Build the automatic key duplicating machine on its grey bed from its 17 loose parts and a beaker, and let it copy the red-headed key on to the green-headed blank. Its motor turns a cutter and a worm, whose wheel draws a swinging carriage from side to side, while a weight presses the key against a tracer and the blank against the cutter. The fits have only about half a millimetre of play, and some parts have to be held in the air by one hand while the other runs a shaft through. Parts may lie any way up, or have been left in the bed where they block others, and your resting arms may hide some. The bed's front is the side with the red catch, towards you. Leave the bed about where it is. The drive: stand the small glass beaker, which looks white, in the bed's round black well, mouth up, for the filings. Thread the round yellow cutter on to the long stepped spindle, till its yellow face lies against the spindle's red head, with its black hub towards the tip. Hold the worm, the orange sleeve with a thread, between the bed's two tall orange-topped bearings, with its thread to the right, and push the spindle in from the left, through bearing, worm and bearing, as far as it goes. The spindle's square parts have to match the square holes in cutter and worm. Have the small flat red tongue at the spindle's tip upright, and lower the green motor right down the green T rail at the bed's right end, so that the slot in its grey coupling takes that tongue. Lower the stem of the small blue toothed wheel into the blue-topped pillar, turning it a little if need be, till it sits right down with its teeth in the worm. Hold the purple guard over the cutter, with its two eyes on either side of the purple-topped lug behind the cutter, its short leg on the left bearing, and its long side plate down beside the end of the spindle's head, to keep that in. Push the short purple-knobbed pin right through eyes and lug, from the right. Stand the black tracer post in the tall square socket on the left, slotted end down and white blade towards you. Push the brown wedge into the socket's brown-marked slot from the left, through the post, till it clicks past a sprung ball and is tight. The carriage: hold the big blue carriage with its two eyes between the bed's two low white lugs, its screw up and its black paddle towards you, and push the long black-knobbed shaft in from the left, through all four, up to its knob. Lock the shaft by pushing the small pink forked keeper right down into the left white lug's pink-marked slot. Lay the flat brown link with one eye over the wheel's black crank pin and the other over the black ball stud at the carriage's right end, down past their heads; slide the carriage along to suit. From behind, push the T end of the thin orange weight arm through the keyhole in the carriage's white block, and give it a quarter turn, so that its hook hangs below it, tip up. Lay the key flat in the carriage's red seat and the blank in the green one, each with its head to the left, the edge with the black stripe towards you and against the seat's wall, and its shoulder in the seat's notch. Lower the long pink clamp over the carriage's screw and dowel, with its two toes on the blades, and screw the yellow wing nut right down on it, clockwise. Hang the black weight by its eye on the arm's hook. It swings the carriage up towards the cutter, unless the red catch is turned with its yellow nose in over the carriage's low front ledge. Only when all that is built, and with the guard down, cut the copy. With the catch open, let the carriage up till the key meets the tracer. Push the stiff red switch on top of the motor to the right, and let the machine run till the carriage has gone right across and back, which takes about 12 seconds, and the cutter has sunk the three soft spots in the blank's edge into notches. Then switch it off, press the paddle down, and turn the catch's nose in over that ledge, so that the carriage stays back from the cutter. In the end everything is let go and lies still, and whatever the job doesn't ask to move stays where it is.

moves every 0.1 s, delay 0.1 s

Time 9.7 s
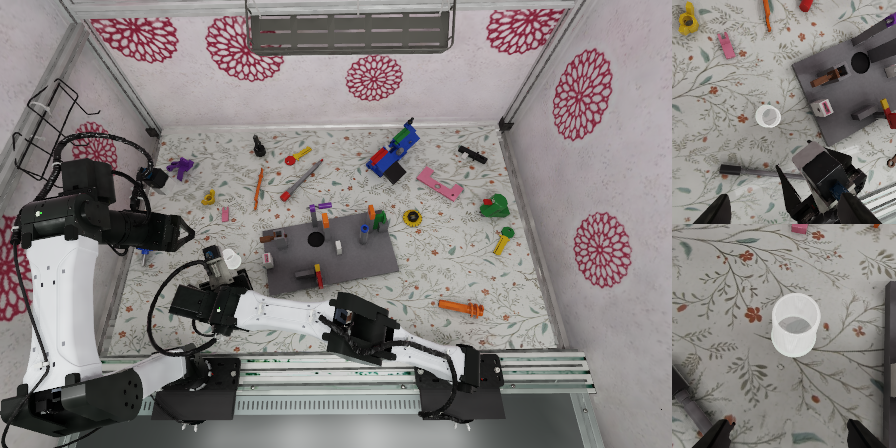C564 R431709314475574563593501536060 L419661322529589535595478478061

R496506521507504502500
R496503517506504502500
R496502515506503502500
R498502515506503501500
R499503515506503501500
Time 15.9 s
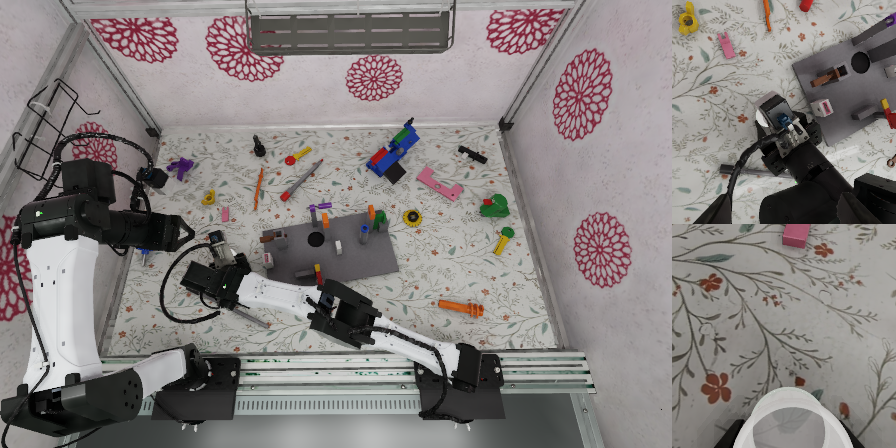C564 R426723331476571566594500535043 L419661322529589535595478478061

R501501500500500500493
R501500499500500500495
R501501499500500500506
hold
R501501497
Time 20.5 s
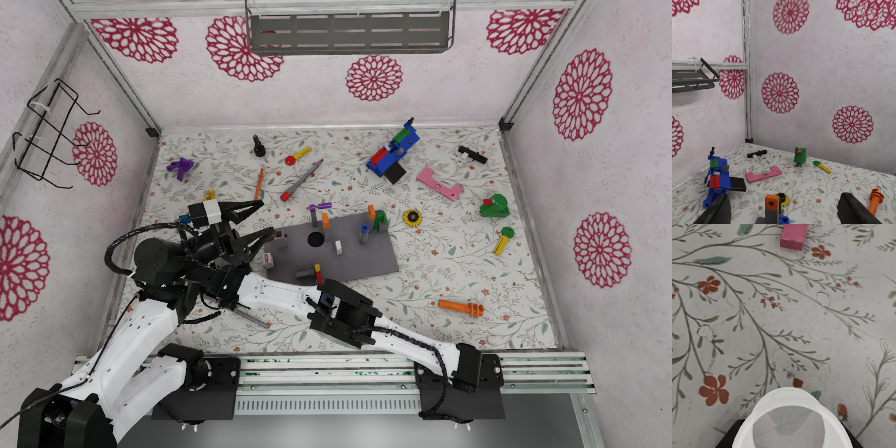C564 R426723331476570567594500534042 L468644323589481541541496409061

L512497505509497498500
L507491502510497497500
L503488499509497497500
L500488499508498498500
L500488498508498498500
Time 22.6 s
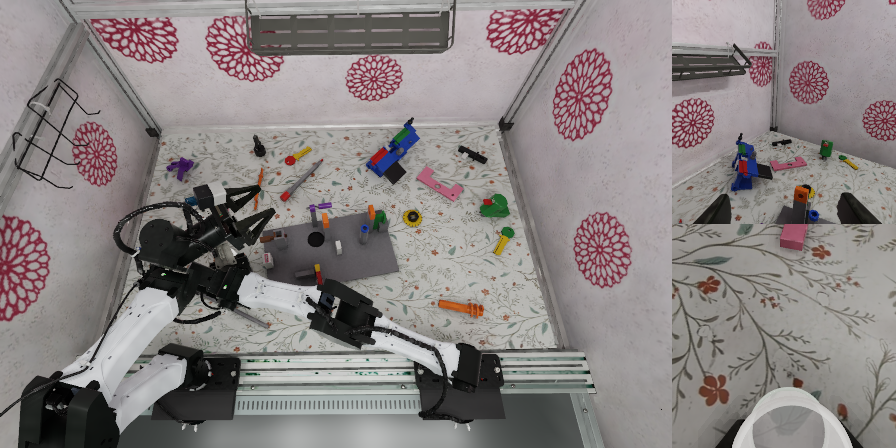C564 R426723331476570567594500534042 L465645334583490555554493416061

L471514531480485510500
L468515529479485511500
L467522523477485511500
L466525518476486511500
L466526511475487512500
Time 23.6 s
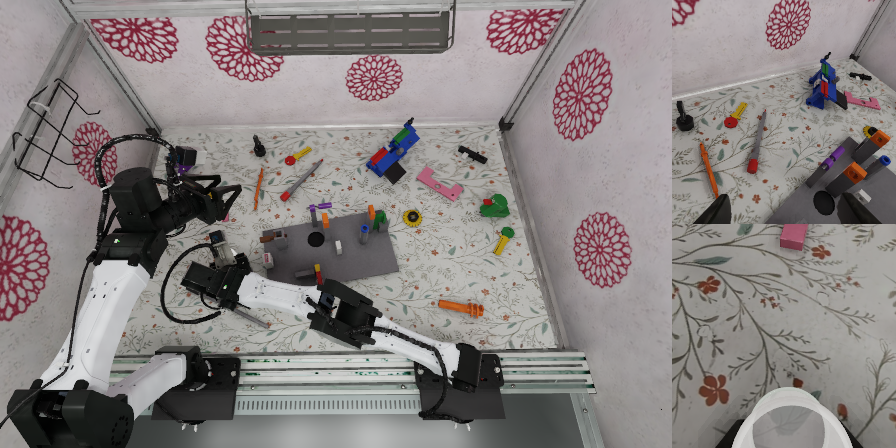C564 R426723331476570567594500534042 L441656349555541573583478449061

L467521473473492511500
L468520468472493511500
L470518460471494510500
L472516456471495509500
L481513463478497506500
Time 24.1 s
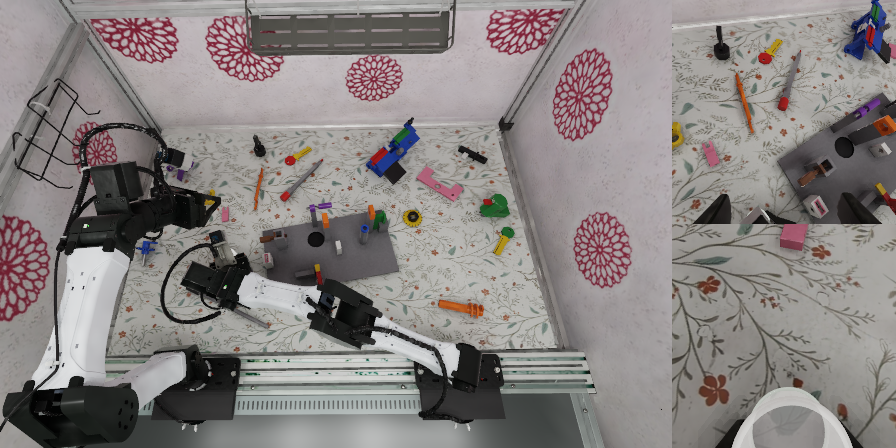C564 R426723331476570567594500534042 L429660342539567562591478466061

L486510463479499505500
L488507464481499504500
L487502466482499503500
L490501471485499502500
L493500474487499501500
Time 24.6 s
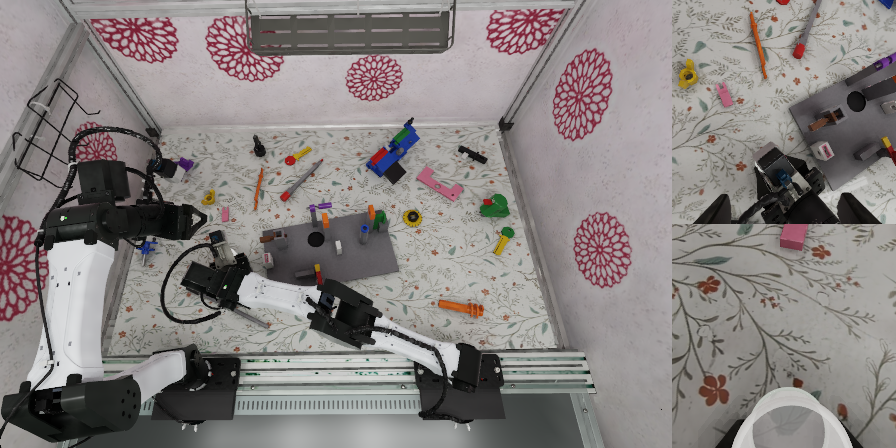C564 R426723331476570567594500534042 L422663332532582548594479473061

L494500476488499501500
L494498478490499501500
L495497480491499500500
L496497482492499500500
L496496483492498499500
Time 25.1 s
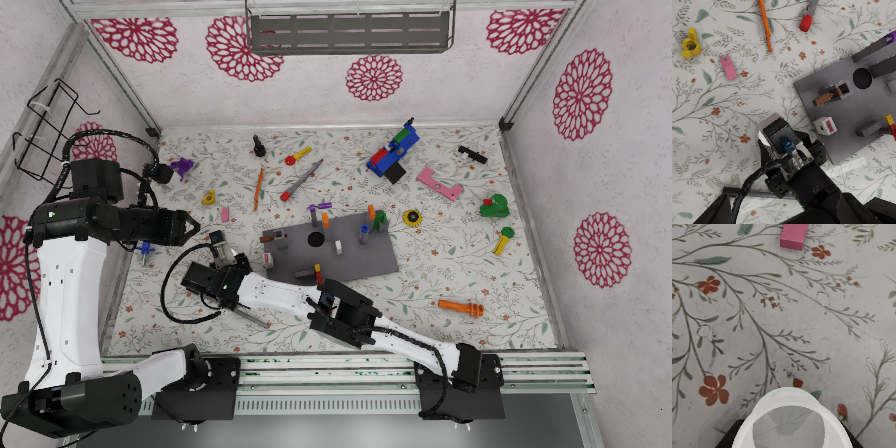C564 R426723331476570567594500534042 L420662327529587540595480475061

L495495484493498499500
L496495485493498499500
L498497487494499499500
L500498489495500498500
L501499490496499498500
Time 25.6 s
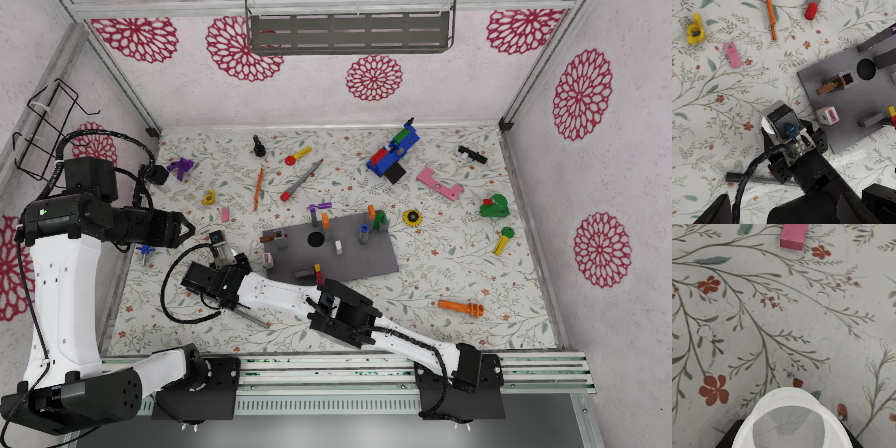C564 R426723331476570567594500534042 L418661325527589537595481477061

L501498491496499498500
L501498491497499498500
L501498493497499498500
L501499495
L502498497
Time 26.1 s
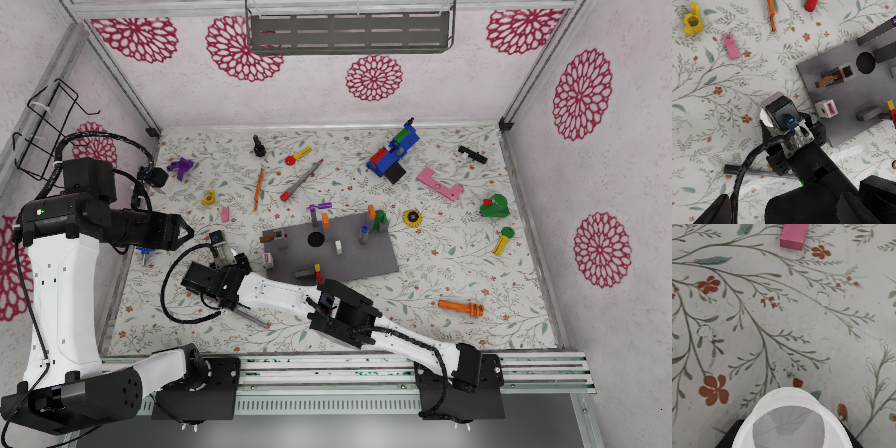C564 R426723331476570567594500534042 L418661323527590535595480478061

L502499499
hold
hold
hold
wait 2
L505496516508500497500
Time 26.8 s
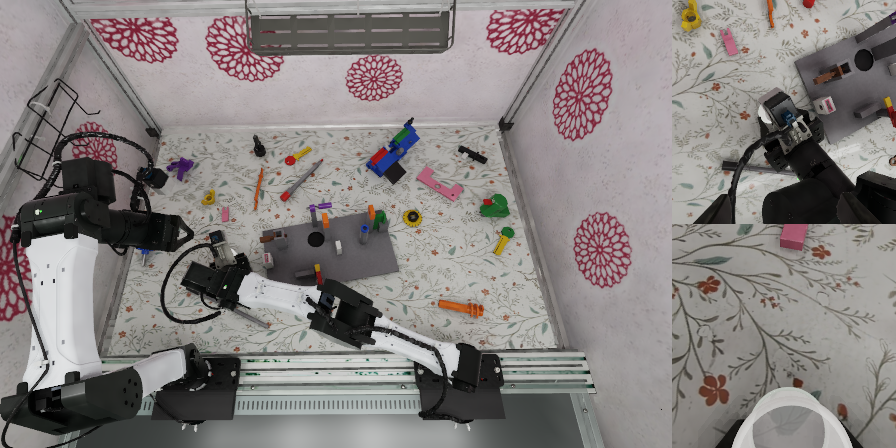C564 R426723331476570567594500534042 L418661322527590534595479478061

L508493531515499496500
L507493530515499496500
L511493535518500495500
L518490538522502493500
L524487541527503492500
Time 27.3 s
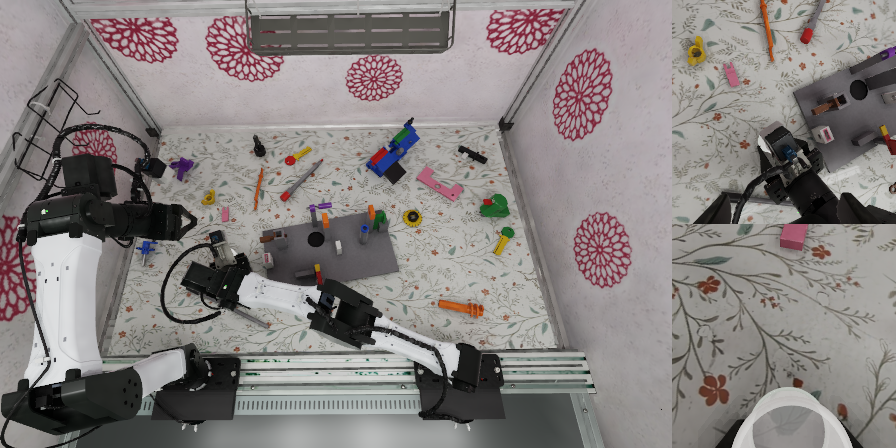C564 R426723331476570567594500534042 L420660331531584545595477478061

L527482542530504490500
L528475539532505490500
L530470538532506489500
L532467532532507489500
L533464528532509488500
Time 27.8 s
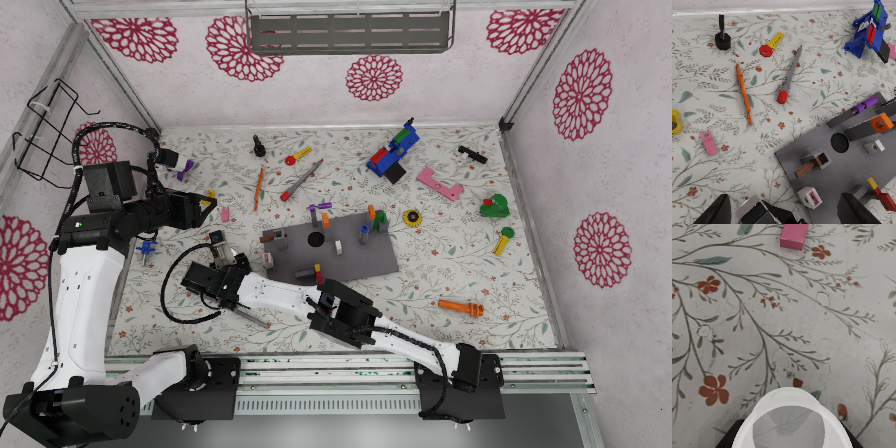C564 R426723331476570567594500534042 L429659343542565564590474466061

L534462521532510488500
L534460516532511488500
L536459508532512488500
L536457502533513488500
L536457494532514488500
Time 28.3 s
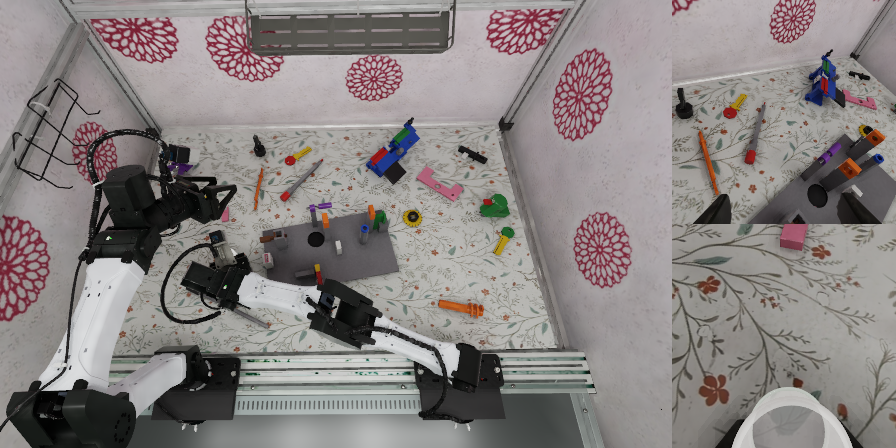C564 R426723331476570567594500534042 L441654348558538572581472449061

L536456488532514488500
L535457481532515488500
L534458476532516489500
L532460469532516489500
L531462464532516489500
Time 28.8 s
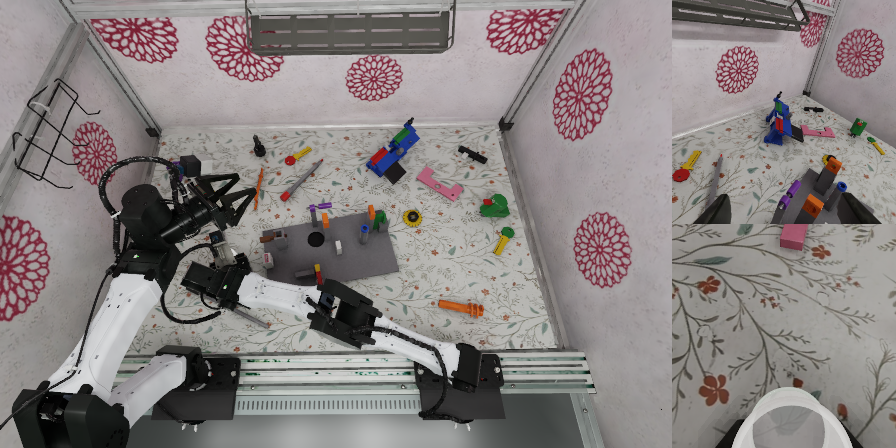C564 R426723331476570567594500534042 L454648344574510566567478429061

L529465458531516489500
L527468454530516489500
L517471464525511492500
L515476466523508492500
L514481467522507493500
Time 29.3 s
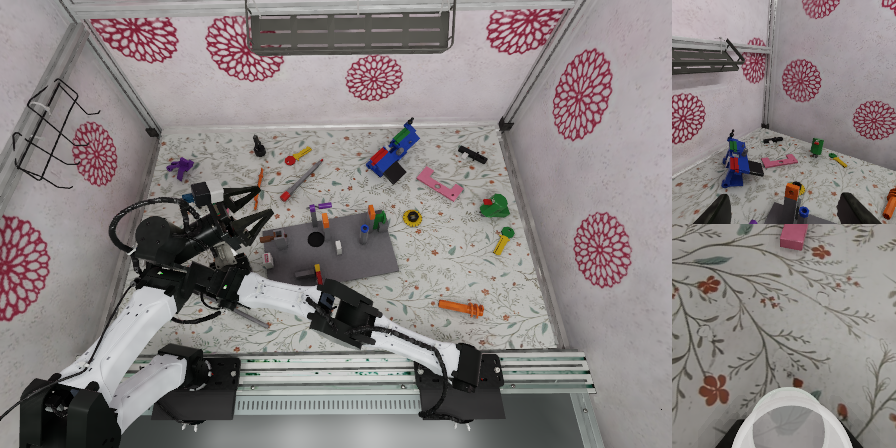C564 R426723331476570567594500534042 L465644332586488550549491413061

L519495474516506494500
L520504485512503495500
L514502494508500496500
L505498498507497496500
L497490499508495496500
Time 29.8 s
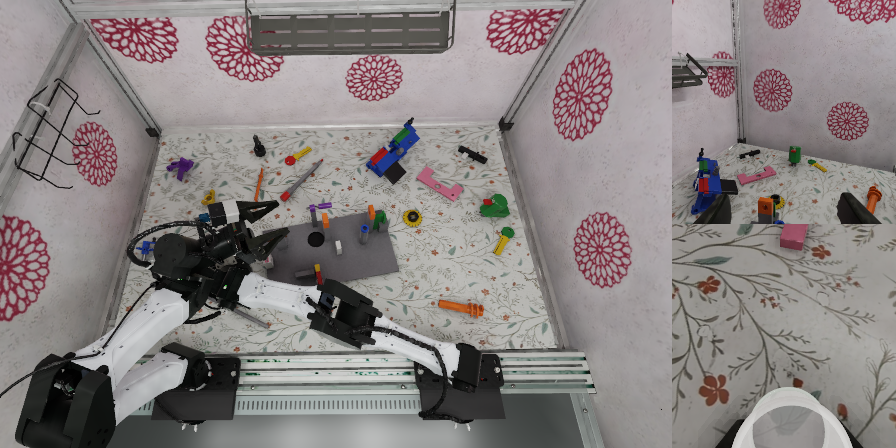C564 R426723331476570567594500534042 L473647325590481538539498408061

L496489499507495497500
L497492499506496497500
L497493499505496497500
L498494499505497498500
L498495499503498499500
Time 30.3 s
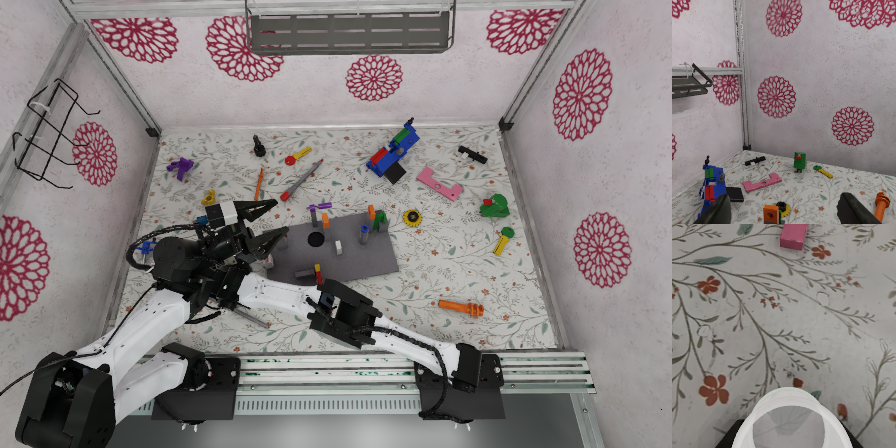C564 R426723331476570567594500534042 L473645325589478540541501409061

L499496499
L499497499
hold
hold
hold
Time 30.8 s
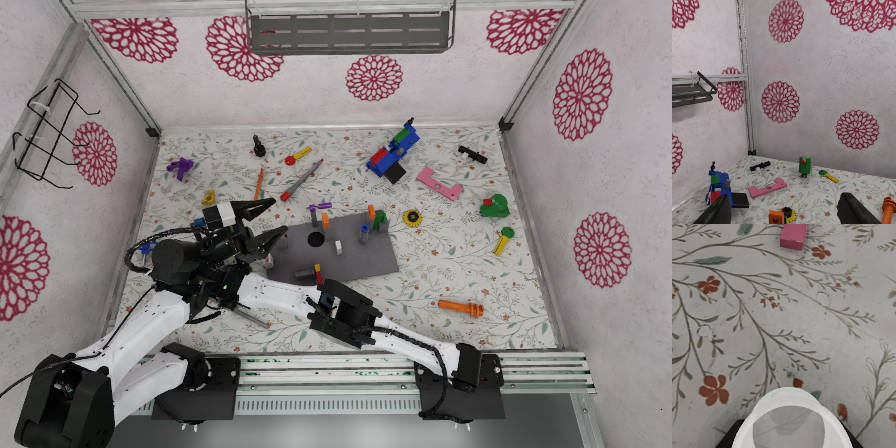C564 R426723331476570567594500534042 L472644325588476541542503410061

L492504508493497503500
L483508516487494505500
L476508527483490507500
L474507537482487508500
L483507530484491507500
L482513530482490508500
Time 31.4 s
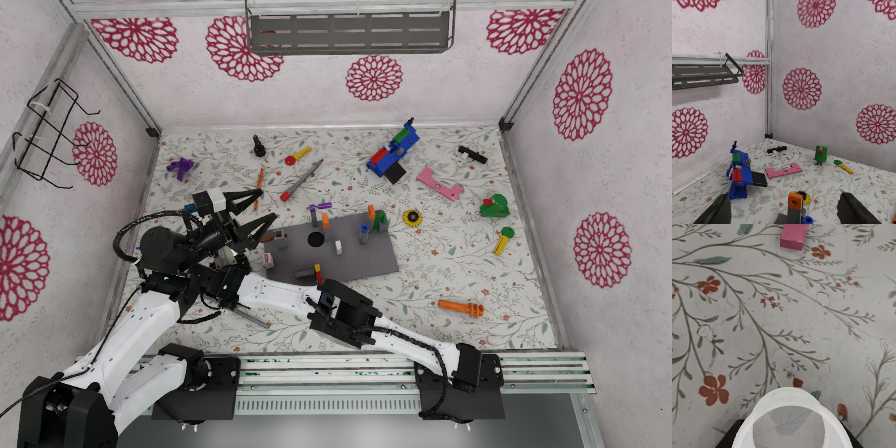C564 R426723331476570567594500534042 L465644332584485552552495415061

L478518531480488509500
L472518533479485510500
L469520532478485511500
L468526527476485511500
L467530522474486511500
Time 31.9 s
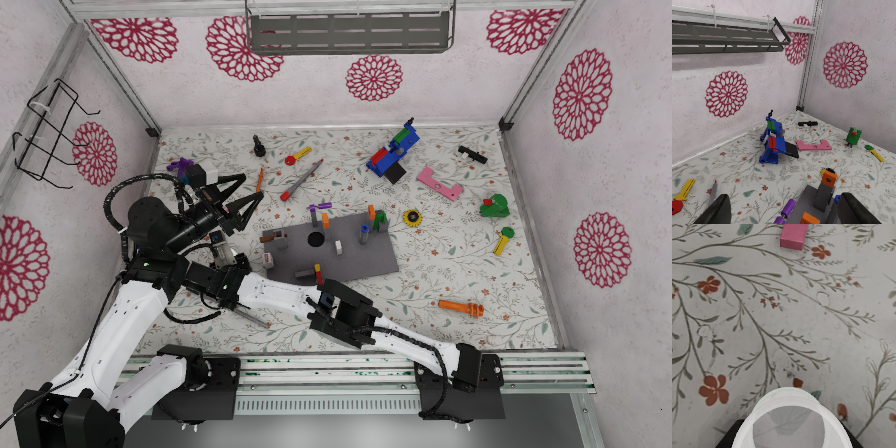C564 R426723331476570567594500534042 L456646343574505567567486427061

L467531514474487512500
L466530509474487512500
L466529502474488512500
L466529496473489512500
L466529489472490512500
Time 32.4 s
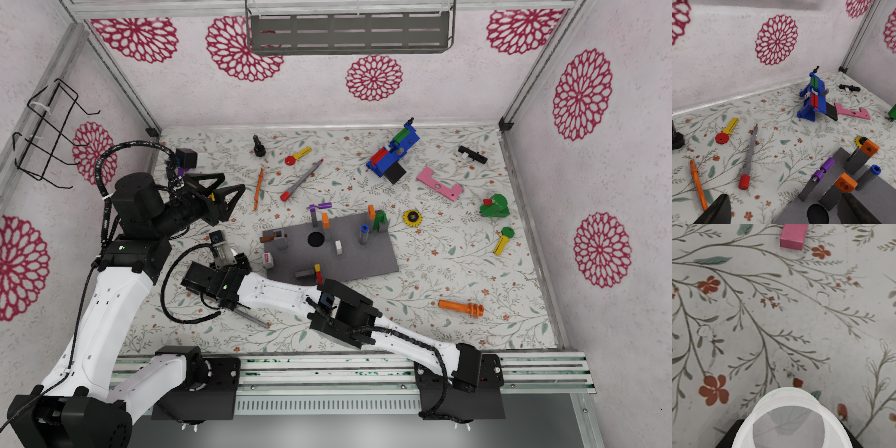C564 R426723331476571567594500534042 L444653348558533574581479445061

L466528483472491511500
L467527476471492511500
L469526471471493511500
L471523464470495510500
L473521459470496509500
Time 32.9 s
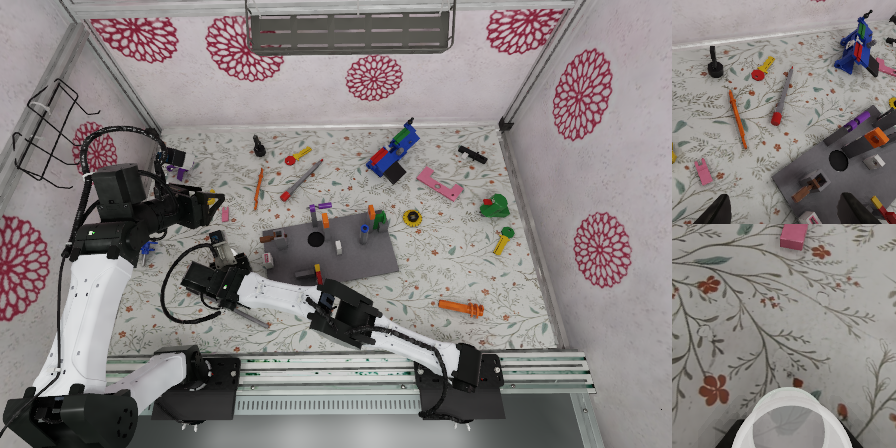C564 R426723331476571567594500534042 L431659343543561567590478463061

L481517466476497506500
L485514466478498505500
L488511467479499504500
L487507469481499504500
L490505474484499502500
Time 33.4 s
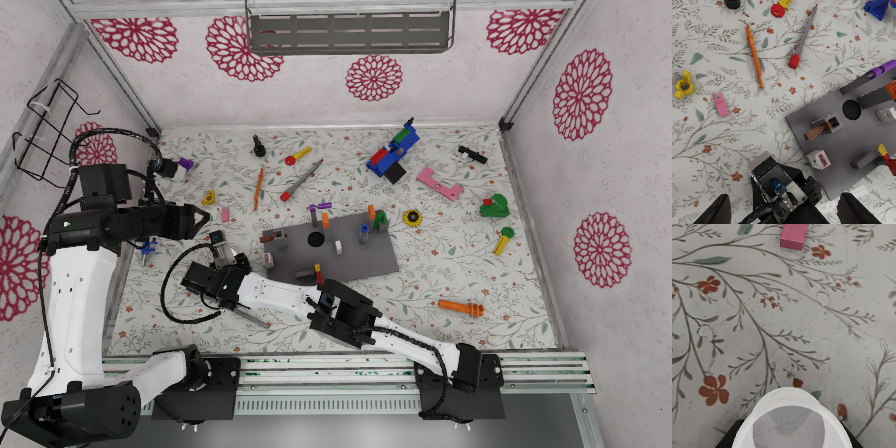C564 R426723331476571567594500534042 L424662333533579552594479472061

L492505476486499501500
L493503479487499501500
L494501482489499501500
L495500484490499500500
L495501485490499500500
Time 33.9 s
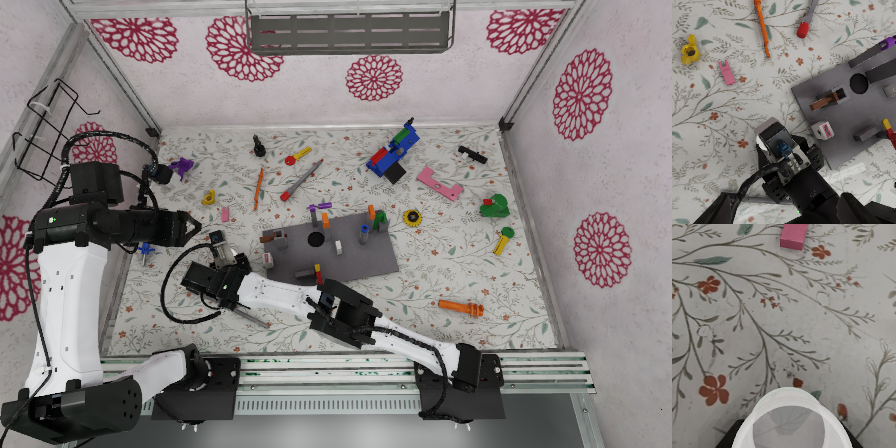C564 R426723331476571567594500534042 L421662327529585543595480475061

L495500486491499499500
L495499487491499499500
L496499488492499499500
L498500490493499499500
L499502491494499498500
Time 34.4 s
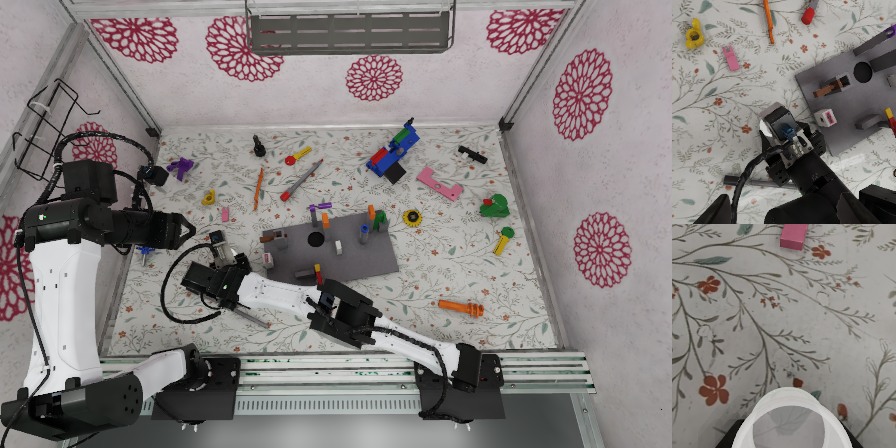C564 R426723331476571567594500534042 L419661324528588539595481477061

L500502493494499498500
L500502494495499498500
L500501494495499498500
L501501495496499498500
L501501496496500498500
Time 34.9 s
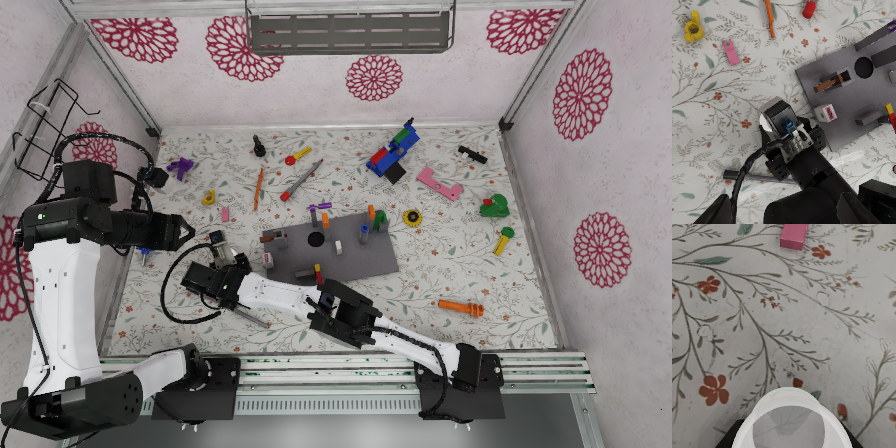C564 R426723331476571567594500534042 L418661323527589537595480477061

L501501497497500498500
L501500498
hold
L502499500
L502499501
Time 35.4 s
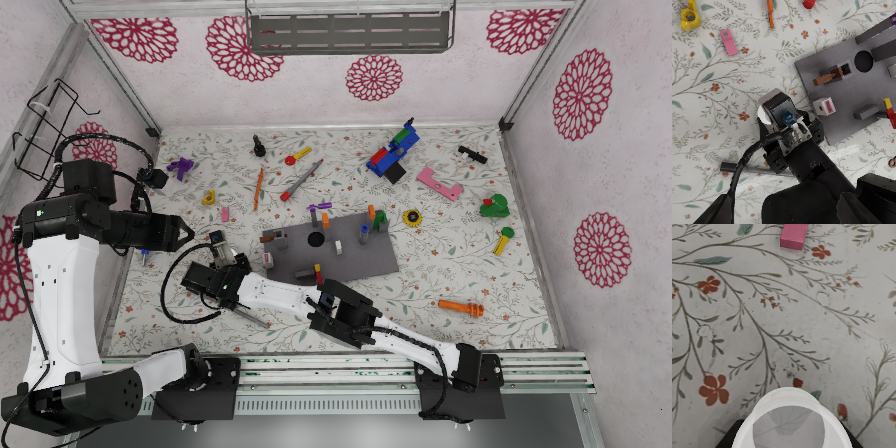C564 R426723331476571567594500534042 L418662322528590534595478479061

L502499501
L502499501
L501499501
hold
hold
hold
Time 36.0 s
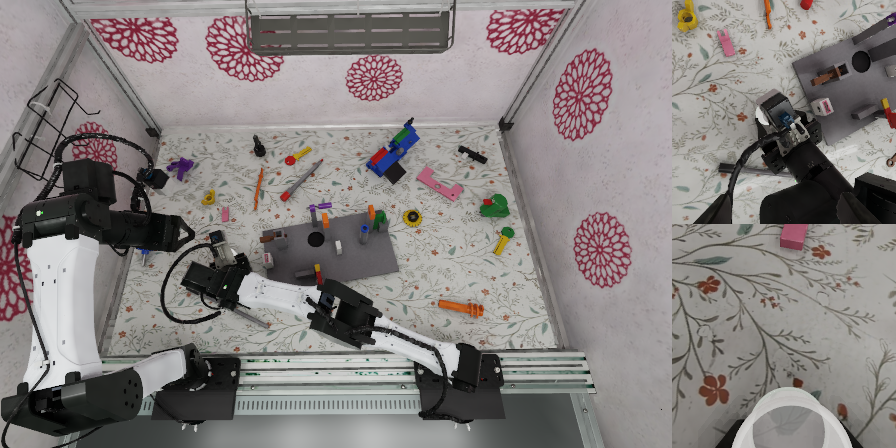C564 R426723331476571567594500534042 L419661322529589534595478478061

L504496516508499499500
L507492530515499497500
L507493529515499497500
L513493533518500494500
L518492536521501493500
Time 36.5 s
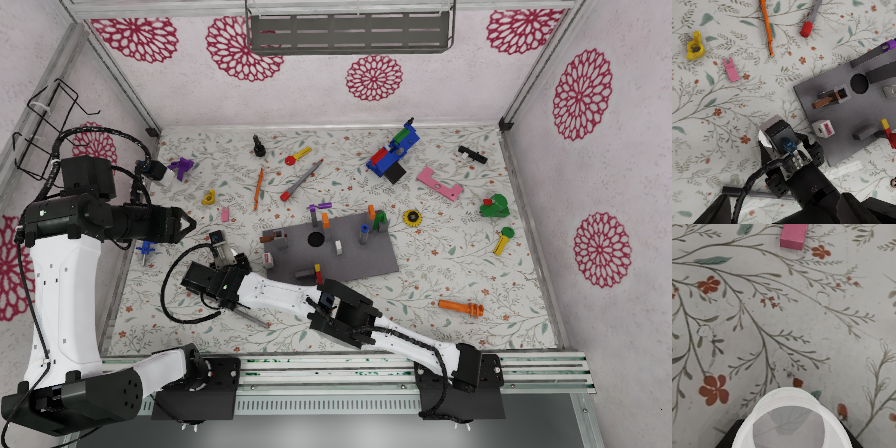C564 R426723331476571567594500534042 L419660329530585543595478477061

L524488539525502491500
L526483541528503490500
L528478539530504489500
L530473537530505488500
L532470531530507488500
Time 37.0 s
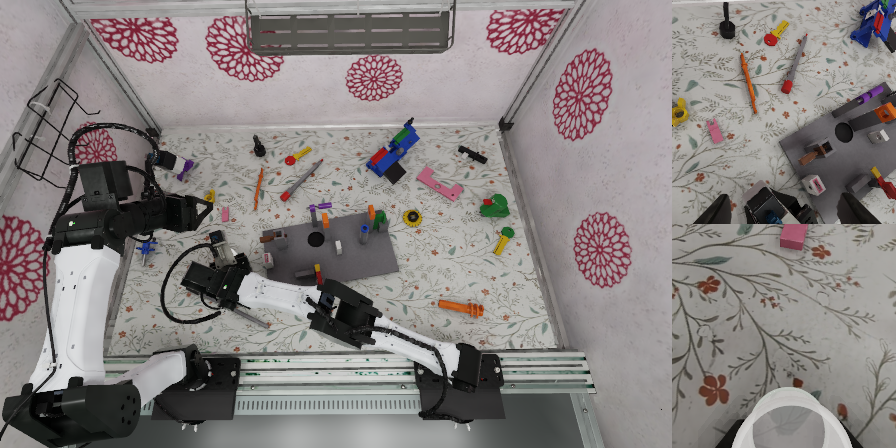C564 R426723331476571567594500534042 L427660340540568561591475468061

L533466527531508487500
L534465520530509487500
L535463514530510487500
L535461507530511487500
L535461501530512487500
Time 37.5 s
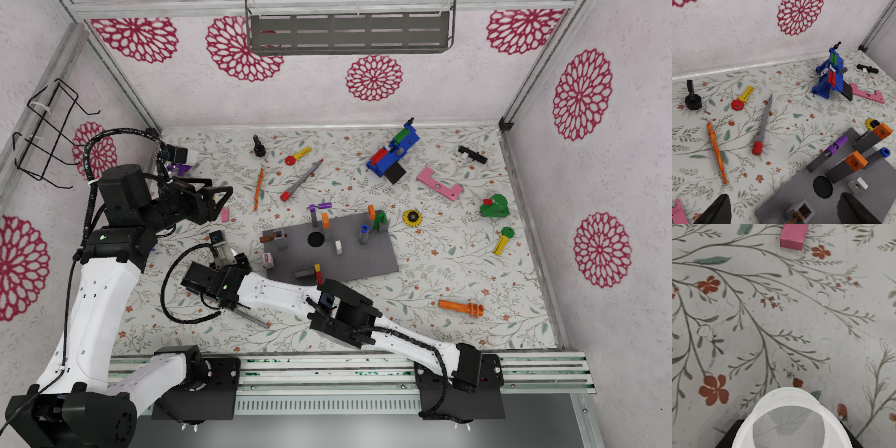C564 R426723331476571567594500534042 L439654348555542572583474451061

L535461494530513487500
L536460489530514488500
L535461482530515488500
L534461476530516488500
L532464469529516488500
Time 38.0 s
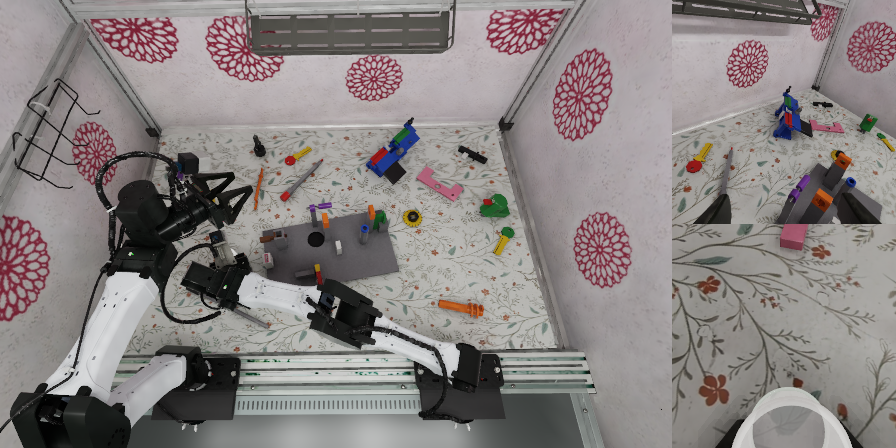C564 R426723331476571567594500534042 L452648345571514569570479432061

L531465464529516489500
L529469458528516489500
L527472455528516489500
L517476465522511491500
L515481468520508492500
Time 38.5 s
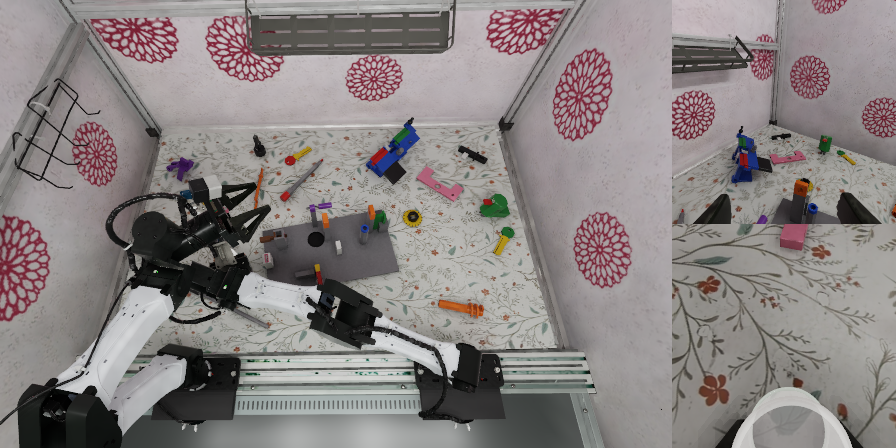C564 R426723331476571567594500534042 L464644333585490552551492415061

L515486470518507492500
L520500477513506494500
L520508487508503495500
L513505496505500496500
L504500500504497496500
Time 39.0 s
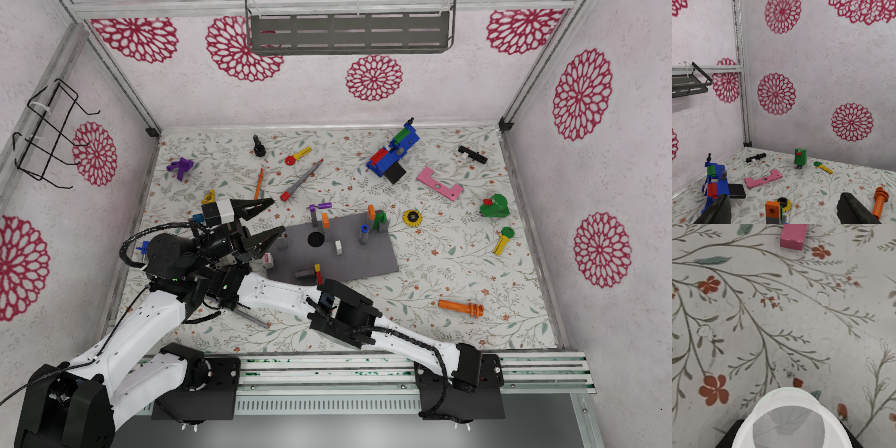C564 R426723331476571567594500534042 L472645324590481538539501408061

L498493501505495496500
L497493500504495496500
L497496501503496497500
L498497500503496497500
L498497500502497497500
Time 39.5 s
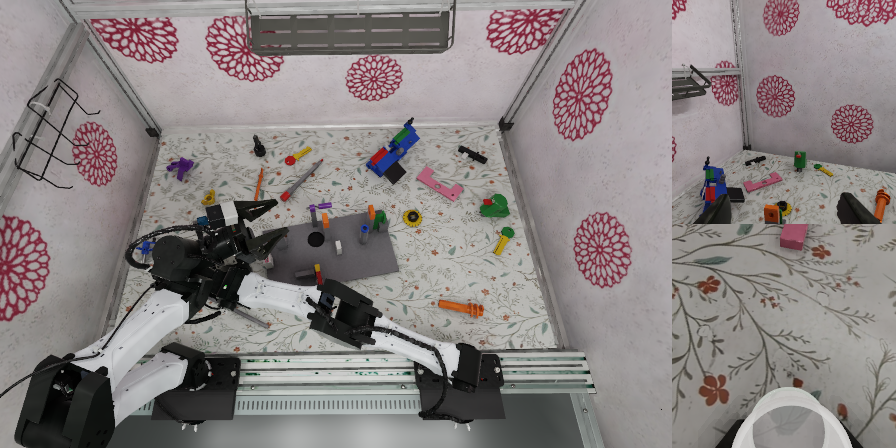C564 R426723331476571567594500534042 L473645324590478539540503409061

L499498500501498498500
L499498501
hold
hold
hold
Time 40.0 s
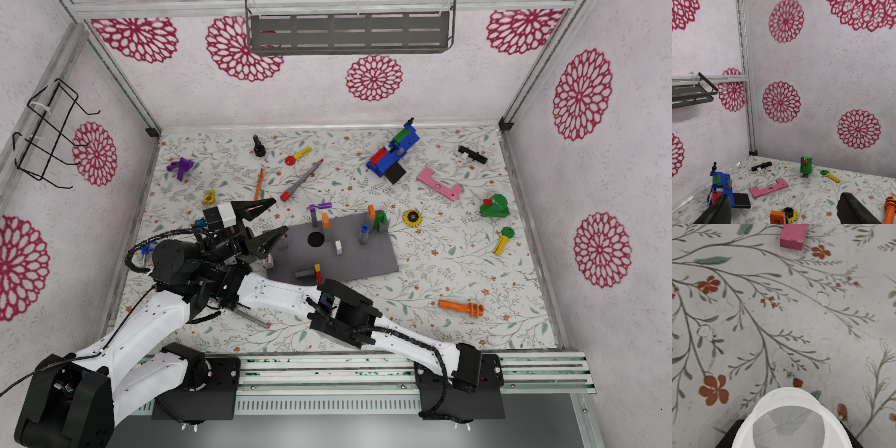C564 R426723331476571567594500534042 L473644325588476541543504410061

hold
R499489500499500501500 L497494500496501501500
R498478499499501502500 L493486501494502502500
R498472505498502506500 L488472500495502502500
R497467511498504511500 L486458500498502501500
R495461518499506517500 L486457499500502500500
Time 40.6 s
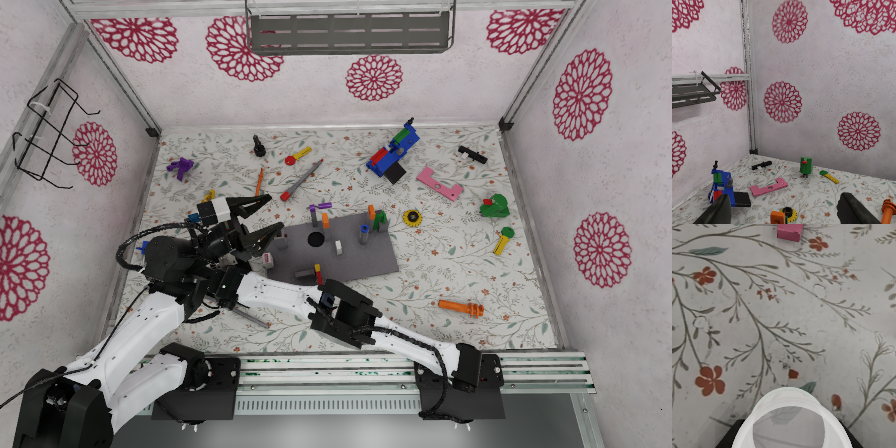C564 R427723330477573565594499534042 L470639325588476542544502410061

R496455523499508519500 L488461499501501500500
R499448531499511525500 L493477499
R499441537500513530500 L497488499498502501500
R501433539500513535500 L498496498498502502500
R492434533503510531500 L498497499498502502500
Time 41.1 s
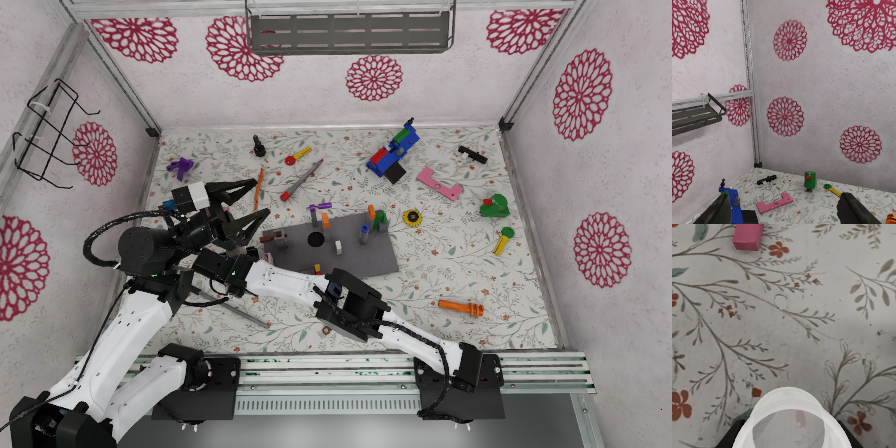C564 R433722335476576560596511525042 L467628325587474541544504410061

R488429532503510534500 L498495499
R492428535503511535500 L499494498
R499428537502512537500 L499494498
R497432533504510531500 L499497498
R502430537505510531500
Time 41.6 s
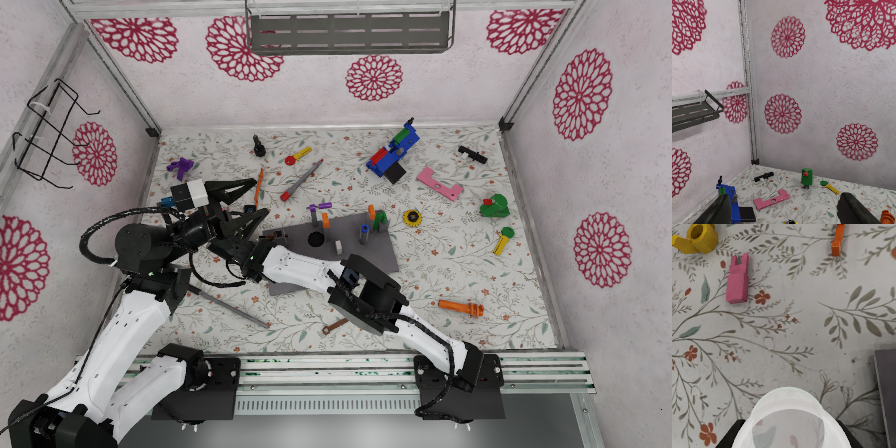C564 R435715341463574557592537512042 L467627324588476540542504409061

R503430536504510533500
R506428533503509537500
R501429530505508531500
R500432531508508524500
R500435533511509517500
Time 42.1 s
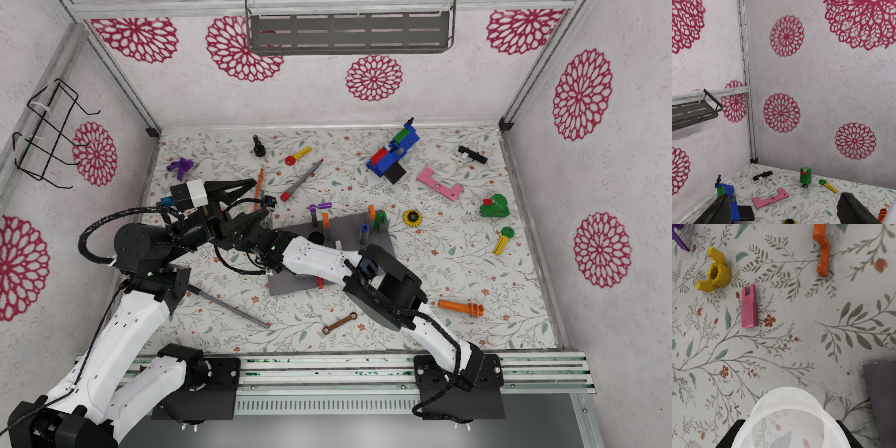C564 R438711345450569552582557502042 L467627324589477540542503409061

R507428538510510522500
R507429537511510522500
R506429537512509520500
R506431537514510516500
R506432537514510514500
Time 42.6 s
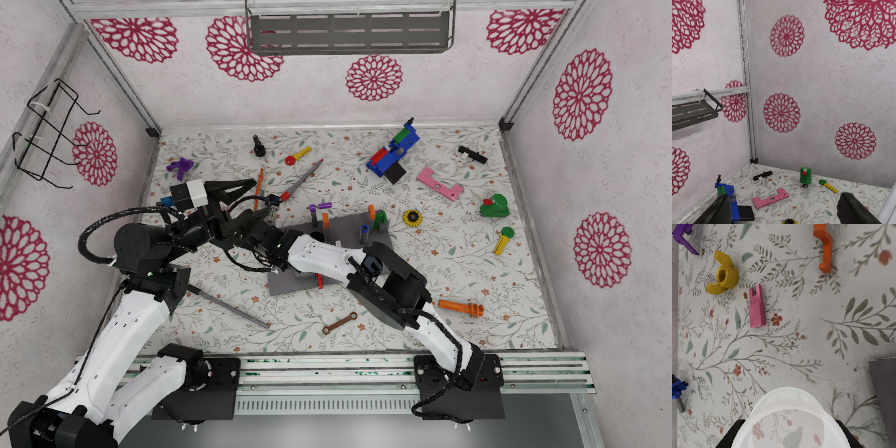C564 R439710345445567550577564498042 L467627324589477540542503409061

R506432537515510514500
R506432537515510514500
R505435535515509513500
R511438532511509518500
R506454513504503522500
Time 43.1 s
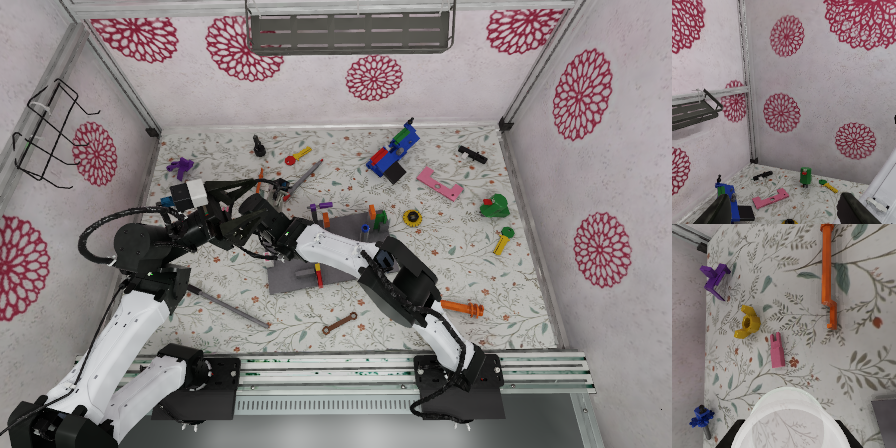C564 R444697356446558561571570496042 L467627324589477540542503409061

R504472497498498525500
R503482491494494527500
R504480491493492529500
R505472491494491531500
R505464487495489532500
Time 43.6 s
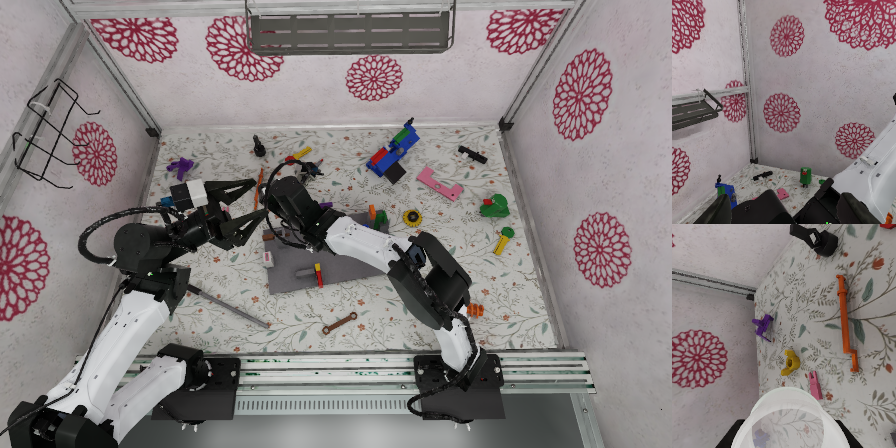C564 R456685363439543566550586491042 L467627324589477540542503409061

R505460482497487533500
R495469480498487526500
R496472477498486524500
R499474474498485524500
R499480474498485520500
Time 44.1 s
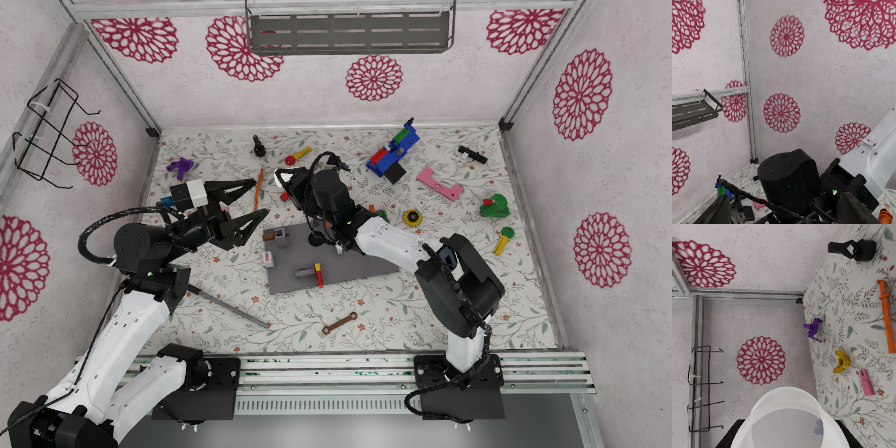C564 R467673364428523565522597489042 L467627324589477540542503409061

R504476474499485521500
R505472471501483522500
R505476468500482520500
R508475465501482519500
R508475461502481519500
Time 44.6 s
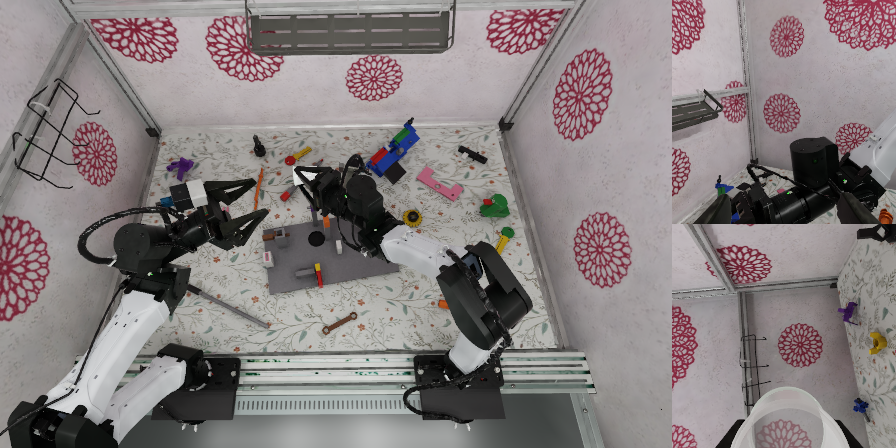C564 R478665360421507561500599489042 L467627324589476540542504409061

R511476457502480518500
R512478455503480517500
R513481454503480515500
R511485454503480513500
R503490461503482510500
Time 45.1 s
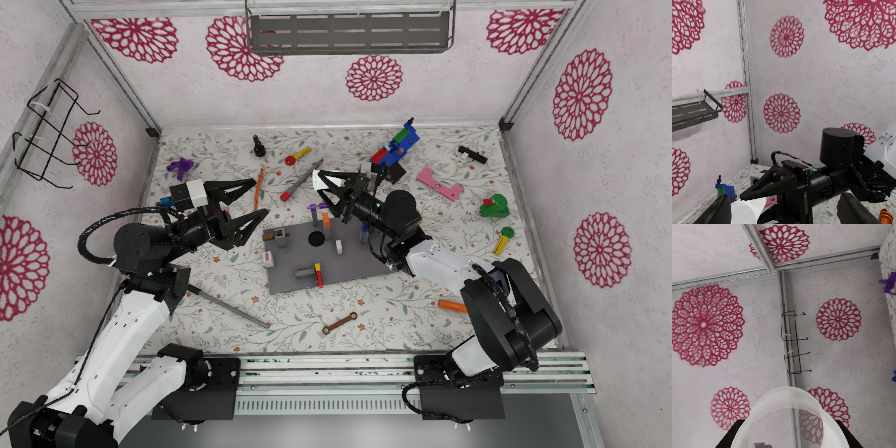C564 R490656351416489553481598490042 L467627324589476540542504409061

R498494463502484507500
R495498465500486505500
R496502466499487503500
R495502471499488503500
R489504476499489501500
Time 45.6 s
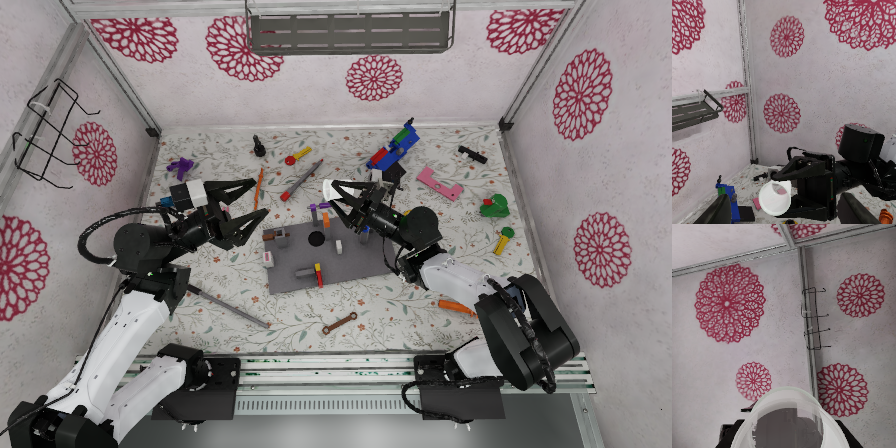C564 R496651342414480547473596491042 L467627324589476540542504409061

R484506479499489500500
R481506480499490500500
R480507480499490499500
R478507479498489499500
R478506479498489499500
